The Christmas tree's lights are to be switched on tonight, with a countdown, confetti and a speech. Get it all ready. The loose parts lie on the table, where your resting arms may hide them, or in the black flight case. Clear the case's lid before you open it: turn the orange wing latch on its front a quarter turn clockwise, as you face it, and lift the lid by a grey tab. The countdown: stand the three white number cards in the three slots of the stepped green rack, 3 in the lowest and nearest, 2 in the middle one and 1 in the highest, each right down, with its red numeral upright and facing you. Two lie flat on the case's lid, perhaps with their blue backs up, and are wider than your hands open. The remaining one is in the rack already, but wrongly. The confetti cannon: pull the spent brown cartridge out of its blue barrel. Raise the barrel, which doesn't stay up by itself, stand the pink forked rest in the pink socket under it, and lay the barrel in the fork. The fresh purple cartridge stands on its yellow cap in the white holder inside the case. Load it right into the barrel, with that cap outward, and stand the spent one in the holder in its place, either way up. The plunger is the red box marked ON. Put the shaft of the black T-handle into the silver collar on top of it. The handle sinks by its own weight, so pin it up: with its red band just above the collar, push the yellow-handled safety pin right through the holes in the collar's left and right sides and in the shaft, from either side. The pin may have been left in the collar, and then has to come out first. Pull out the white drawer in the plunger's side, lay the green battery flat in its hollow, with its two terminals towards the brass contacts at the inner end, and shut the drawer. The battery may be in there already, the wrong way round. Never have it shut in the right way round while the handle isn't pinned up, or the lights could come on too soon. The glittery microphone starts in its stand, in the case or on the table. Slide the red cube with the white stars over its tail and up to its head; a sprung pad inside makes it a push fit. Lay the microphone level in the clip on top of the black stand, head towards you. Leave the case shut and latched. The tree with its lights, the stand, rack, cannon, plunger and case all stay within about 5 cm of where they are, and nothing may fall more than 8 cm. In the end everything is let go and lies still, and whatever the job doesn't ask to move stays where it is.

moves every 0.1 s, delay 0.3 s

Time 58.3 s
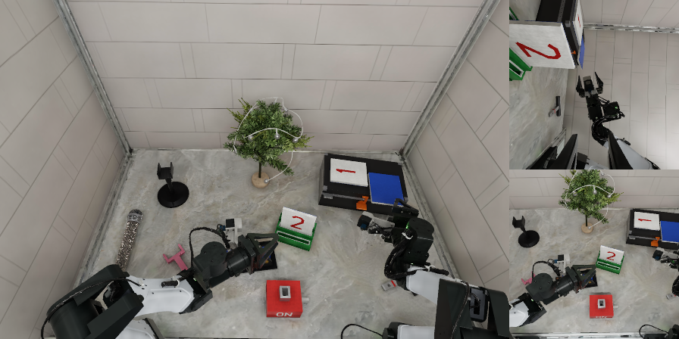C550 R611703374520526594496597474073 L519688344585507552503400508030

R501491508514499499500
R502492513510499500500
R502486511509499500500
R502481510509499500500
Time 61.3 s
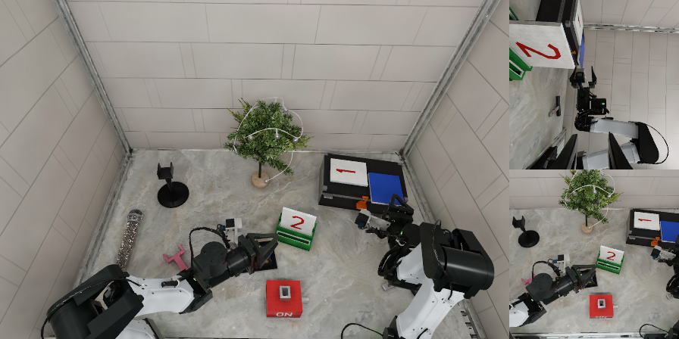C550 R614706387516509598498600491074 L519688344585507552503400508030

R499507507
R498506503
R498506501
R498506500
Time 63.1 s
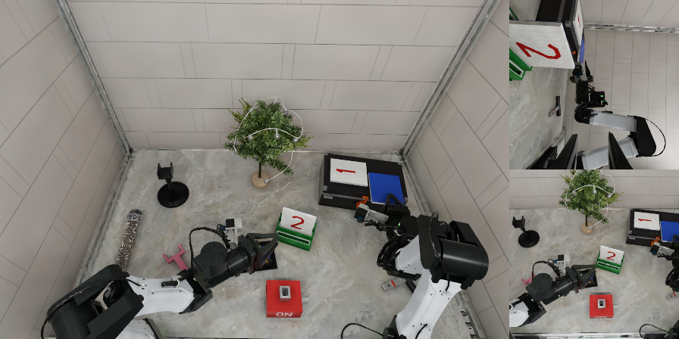C550 R615709391516513598498599487026 L519688344585507552503400508030

R500499499500500500491
R500499499500500500492
R500496499498500501491
R500493499497500501491
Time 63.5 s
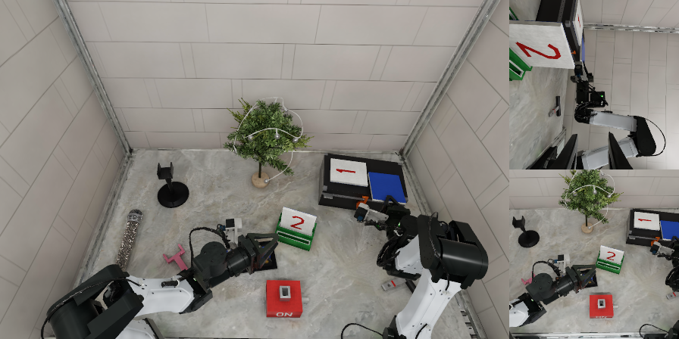C550 R615708391516512598498599489009 L519688344585507552503400508030

R499488498496500501492
R498484499497499502491
R493483499495497504491
R487484499493494506491
R478485497490490511492
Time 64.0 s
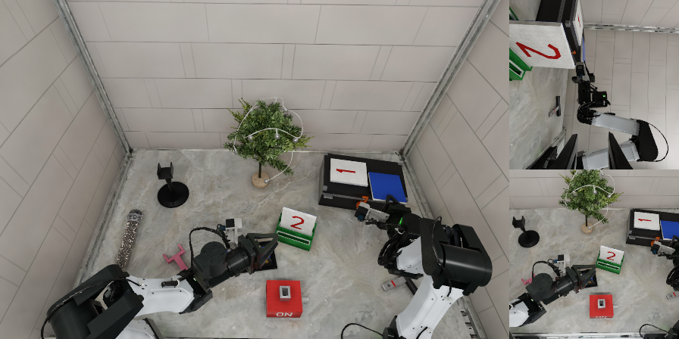C550 R614706391516515598498599486009 L519688344585507552503400508030

R470487495488487514492
R463489492485485518491
R459490489484483520492
R459491487483483520491
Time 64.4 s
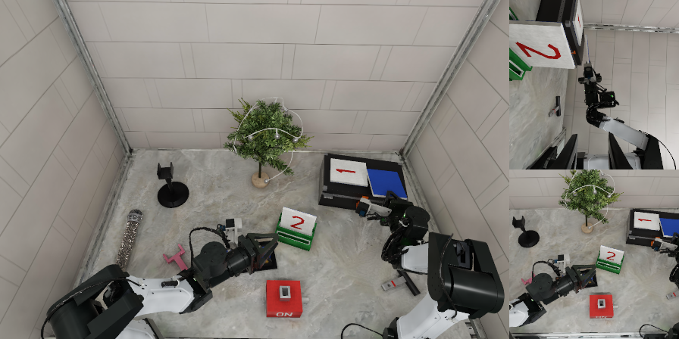C550 R610699390508520598493598480009 L519688344585507552503400508030

R460491484483484520492
R460492482482485520492
R459491479481485520492
R458490477480484521492
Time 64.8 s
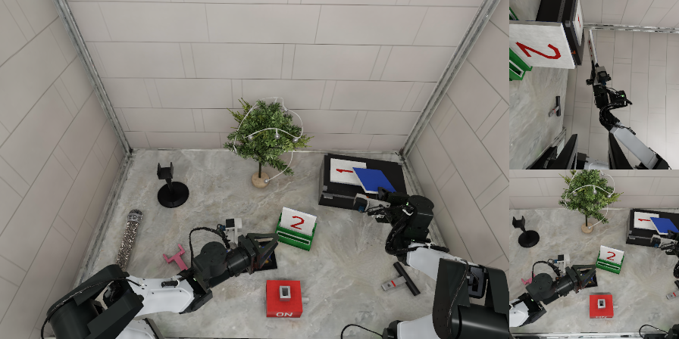C550 R599693388489531595481593468009 L519688344585507552503400508030

R456488474479484522492
R451486468475482525492
R445483463472481527492
R439477460469479529492
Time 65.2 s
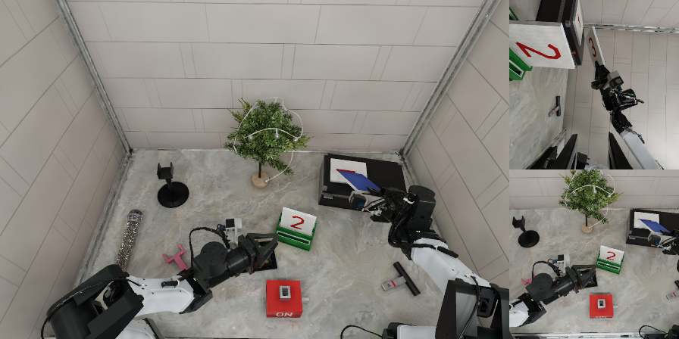C550 R587689384470540586471582451009 L519688344585507552503400508030

R436473458467478529492
R440475462469480527492
R446480467471482523492
R459491476476487517492
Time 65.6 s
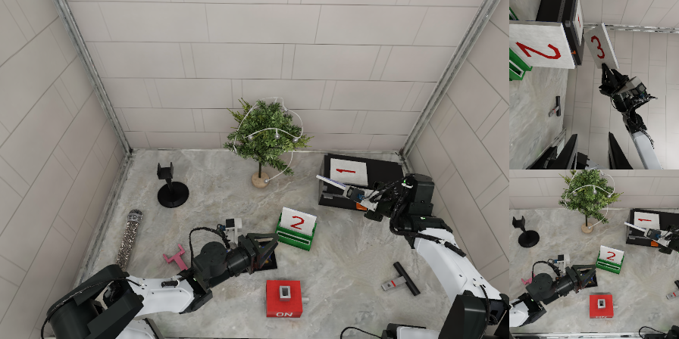C550 R570680377444547568465561429009 L519688344585507552503400508030

R470495484481490512492
R483497489487494508492
R491497492492496506492
R495498493494498504492
